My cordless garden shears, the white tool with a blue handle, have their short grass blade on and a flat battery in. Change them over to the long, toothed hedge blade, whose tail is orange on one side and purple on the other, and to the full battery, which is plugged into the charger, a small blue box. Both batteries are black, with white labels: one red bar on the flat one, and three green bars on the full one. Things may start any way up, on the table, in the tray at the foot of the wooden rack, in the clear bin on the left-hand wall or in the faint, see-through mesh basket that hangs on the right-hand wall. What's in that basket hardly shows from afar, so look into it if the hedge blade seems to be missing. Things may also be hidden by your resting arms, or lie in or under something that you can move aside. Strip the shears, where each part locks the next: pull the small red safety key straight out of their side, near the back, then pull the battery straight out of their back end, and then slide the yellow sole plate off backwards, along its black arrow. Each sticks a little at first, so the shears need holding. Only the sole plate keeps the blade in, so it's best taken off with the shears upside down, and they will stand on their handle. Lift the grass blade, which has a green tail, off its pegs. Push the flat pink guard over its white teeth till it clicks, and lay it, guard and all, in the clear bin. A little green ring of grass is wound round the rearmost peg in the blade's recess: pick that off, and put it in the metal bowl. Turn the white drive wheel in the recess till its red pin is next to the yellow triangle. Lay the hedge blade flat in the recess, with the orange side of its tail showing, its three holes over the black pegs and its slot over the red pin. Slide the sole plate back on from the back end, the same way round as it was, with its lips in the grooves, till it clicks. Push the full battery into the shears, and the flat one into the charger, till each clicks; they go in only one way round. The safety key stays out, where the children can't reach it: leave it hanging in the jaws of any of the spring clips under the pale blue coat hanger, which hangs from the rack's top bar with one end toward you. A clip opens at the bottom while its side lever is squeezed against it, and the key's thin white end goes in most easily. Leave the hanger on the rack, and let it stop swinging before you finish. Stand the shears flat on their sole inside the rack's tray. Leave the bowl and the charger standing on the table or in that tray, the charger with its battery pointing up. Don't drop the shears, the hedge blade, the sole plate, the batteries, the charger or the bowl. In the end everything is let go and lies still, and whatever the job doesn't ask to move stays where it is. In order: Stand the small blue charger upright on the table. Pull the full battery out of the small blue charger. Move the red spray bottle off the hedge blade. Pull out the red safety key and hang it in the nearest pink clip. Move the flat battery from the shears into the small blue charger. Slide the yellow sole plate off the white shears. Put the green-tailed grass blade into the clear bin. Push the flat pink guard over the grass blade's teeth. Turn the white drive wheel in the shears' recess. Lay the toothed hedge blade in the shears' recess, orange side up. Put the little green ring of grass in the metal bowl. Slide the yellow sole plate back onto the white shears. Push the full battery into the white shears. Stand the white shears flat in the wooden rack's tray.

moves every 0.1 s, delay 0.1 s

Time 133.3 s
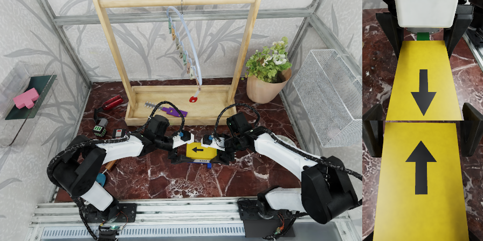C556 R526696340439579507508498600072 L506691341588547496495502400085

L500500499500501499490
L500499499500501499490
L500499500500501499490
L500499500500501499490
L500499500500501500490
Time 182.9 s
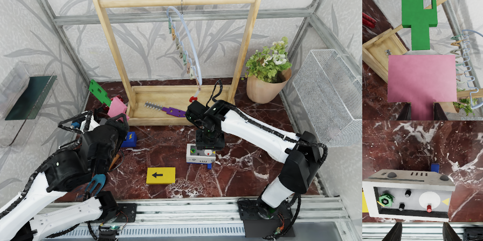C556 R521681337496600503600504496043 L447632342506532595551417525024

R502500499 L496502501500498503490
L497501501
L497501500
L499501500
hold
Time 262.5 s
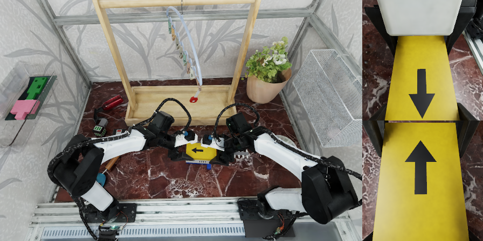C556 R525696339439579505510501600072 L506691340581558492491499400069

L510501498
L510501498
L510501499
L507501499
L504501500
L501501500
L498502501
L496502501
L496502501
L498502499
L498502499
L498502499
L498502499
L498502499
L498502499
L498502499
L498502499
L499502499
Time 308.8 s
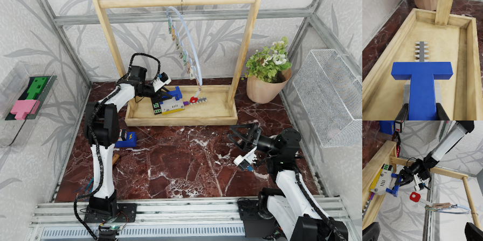C556 R539658344410501543489403480093 L480687415582552524528499404026

L500506500
L499506500
L499506500
L500505500
L500504500
L500502500
L500502500
L500502499
L499502500
L499502500
L500502500
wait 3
L499501500500501500535
L500501500500501500535
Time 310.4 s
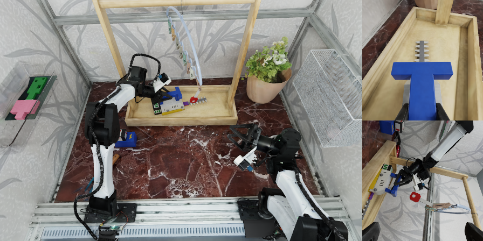C556 R539658344410501543489403480093 L480688415582552523528499404029

L500502499499500500528
L498508496497500502500
L497512495495499502500
L497512495495499502500
L498511495496499502500
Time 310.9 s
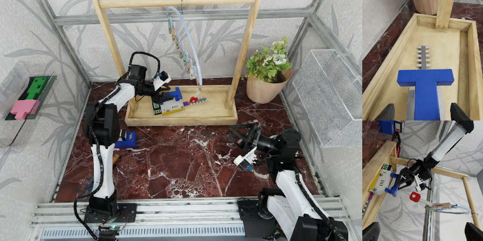C556 R539658344410501543489403480093 L481685416583550524527501404060

L498511496496499502500
L498490495497499502500
L498467496
L499447484499497502500
L500432472501496503500
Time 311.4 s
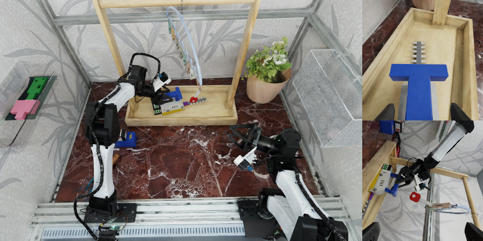C556 R539658344410501543489403480093 L480685414582552521528496404060

L493438461501493504500
L489448458501491504500
L485465461499490505500
L488482478498492504500
L485498492499493503500
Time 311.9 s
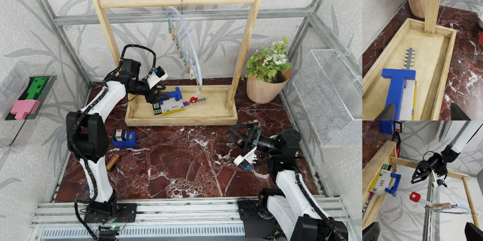C556 R539658344410501543489403480093 L477666399579556527534497406060

L483508500499493503500
L482511500500494503500
L482502504503494502500
L483495506505495501500
L486491506506496501500
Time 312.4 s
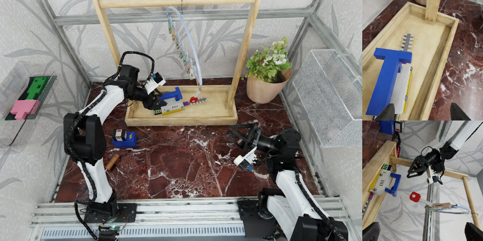C556 R539658344410501543489403480093 L473674397575561526539491408060

L488489505507496501500
L489489504507496501500
L489490504507497501500
L488490505506497501500
L489489506506497500500
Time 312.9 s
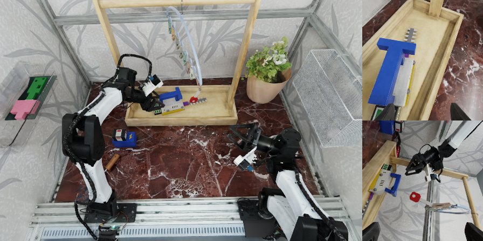C556 R539658344410501543489403480093 L470676396574562527541491409060

L492488505506497500500
L494487504506498500500
L495485504506498500500
L495484505507498500500
L496484504507498500500
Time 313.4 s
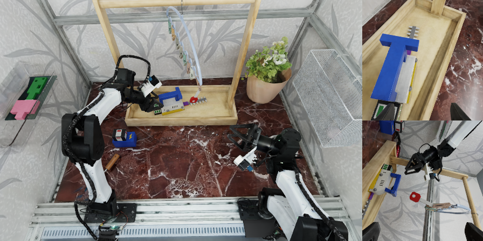C556 R539658344410501543489403480093 L469677397573562528542491410060

L496486504506499500500
L497491503503499501500
L498498502
hold
hold
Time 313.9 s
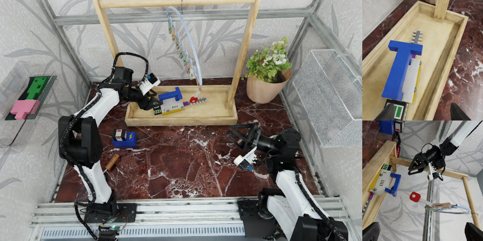C556 R539658344410501543489403480093 L468674398573560533544496410060

hold
hold
hold
hold
L501502500
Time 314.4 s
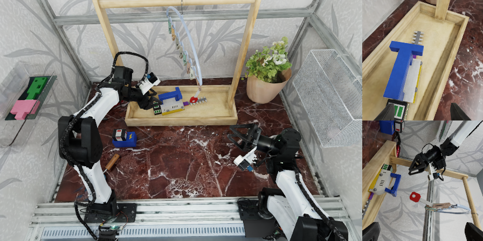C556 R539658344410501543489403480093 L468673398572560533544497410060

L501503500
L501503500
L501503500
L501503500
L501502500
L501502500
L501502500
L500502500
L500502500
L501502500
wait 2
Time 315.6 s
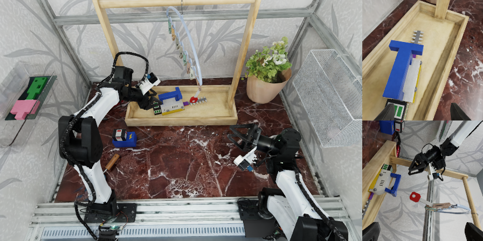C556 R539658344410501543489403480093 L468673398572561533544496410060

done
